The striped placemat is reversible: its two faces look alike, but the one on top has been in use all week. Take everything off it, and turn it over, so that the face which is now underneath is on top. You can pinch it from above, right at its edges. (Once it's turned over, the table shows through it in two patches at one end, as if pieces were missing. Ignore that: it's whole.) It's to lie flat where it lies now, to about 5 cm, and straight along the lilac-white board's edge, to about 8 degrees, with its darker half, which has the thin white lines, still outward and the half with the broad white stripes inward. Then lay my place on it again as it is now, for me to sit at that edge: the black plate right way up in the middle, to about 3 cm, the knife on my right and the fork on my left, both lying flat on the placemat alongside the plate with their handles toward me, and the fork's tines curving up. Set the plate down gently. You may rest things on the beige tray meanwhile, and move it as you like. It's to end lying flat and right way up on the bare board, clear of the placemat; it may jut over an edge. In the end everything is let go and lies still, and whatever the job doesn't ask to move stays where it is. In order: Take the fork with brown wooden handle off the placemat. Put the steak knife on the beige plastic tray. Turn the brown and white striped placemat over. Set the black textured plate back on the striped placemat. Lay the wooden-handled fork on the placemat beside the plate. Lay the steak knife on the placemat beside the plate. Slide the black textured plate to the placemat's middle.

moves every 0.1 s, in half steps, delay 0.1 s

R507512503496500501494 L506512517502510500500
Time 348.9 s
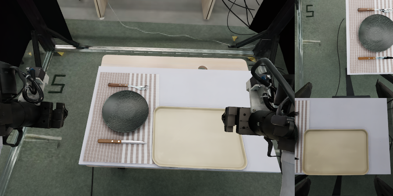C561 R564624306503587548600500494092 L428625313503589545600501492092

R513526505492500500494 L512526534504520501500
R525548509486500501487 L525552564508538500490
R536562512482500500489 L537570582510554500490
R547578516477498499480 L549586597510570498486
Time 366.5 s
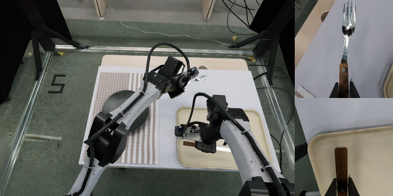C561 R550682302484599498519506598015 L537680369552576540542518411014

R556504510514486509500 L501596506479492497500
R527526510512488507500 L499586504483494496500
R514544515510490508500 L497578507489494496500
R500550510508494508500 L493566506490494500500
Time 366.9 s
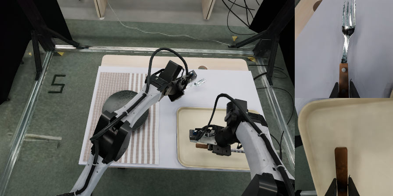C561 R560686301483599499515503599015 L539688370552577537544512411014

R496548511508496506500 L489564498486494503500
R494538512508498506500 L489558498488496503500
R495530513508498506500 L489556498488496503500
R495514513508500506500 L489558498489496505500
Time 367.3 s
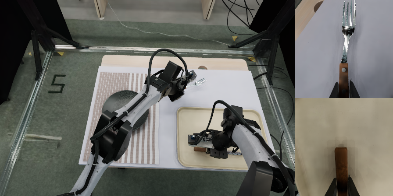C561 R561696300483599499513504599015 L539689370553576537544512411014

R495502515508500506500 L490554500489496505500
R495502515508500506500 L490548500490496502500
R495502515508500506500 L494526501494496501500
R495502515508500506500
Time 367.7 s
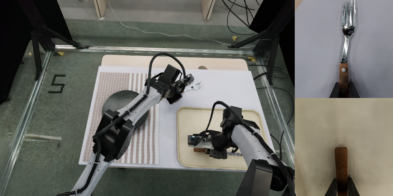C561 R561696300483598498513504599015 L537697370551579534546508411014

R495502515508500506500
R495502515508500506500 L504498501
R495502515508500506500 L502498501
R495502515508500506500 L504498501
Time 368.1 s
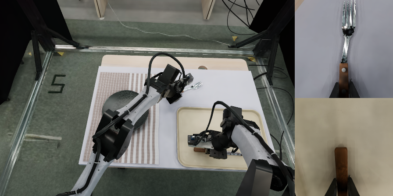C561 R561696300483598499513504599015 L537697370551579534547508412014

R495502515508500506500
R495502513508500506500
R495502513508500506500
R495502513508500506500
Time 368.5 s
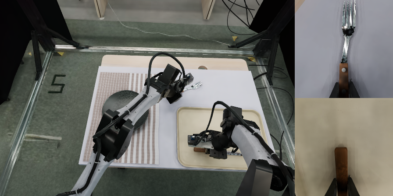C561 R561696300483598499513504599015 L537696370551579534547508412014

R495502513508500506500
R495502513508500506500
R495502513508500506529 L498500500500500500531
R495502513508500506529 L498500500500500500531
R500500500500500500516 L500500500500500500517
R500500500 L500500500
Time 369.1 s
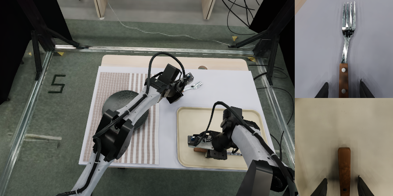C561 R560696299482598498513504599042 L537696371551579534547508412043

hold
hold
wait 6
L500486500
L500470500
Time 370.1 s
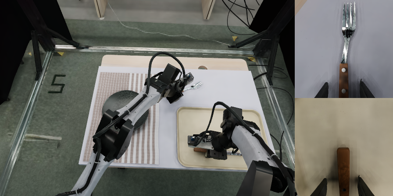C561 R560696299482598499513504599043 L537696370551579534547508412044

L501438504511500504500
L503416505522500505500
R500484500 L494406501525500509500
R500470500 L493386496527502510500
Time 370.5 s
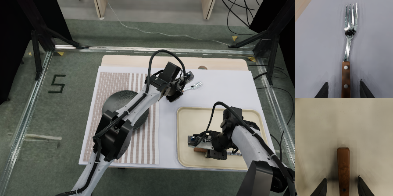C561 R560696299482598499513504599043 L536694371548580535547510413044

R501442504 L481380480525506511500
R504414518506500499500 L470390468521508512500
R503394540514504499500 L446416445511512514500
R502388551518508500500 L432440427506514517500
